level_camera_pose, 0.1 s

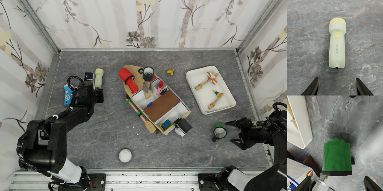R 388 766 200, -40 86 33, 31 46 -83, 78. L -254 802 431, -2 65 76, 100 1 1, 59. Camera 858, 0 89 45, 100 0 0
R597691300460586533531546417078 L437701358498565576600501501059

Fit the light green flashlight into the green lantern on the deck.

R595695301460586532531546417079 L436703361499566575600501501060
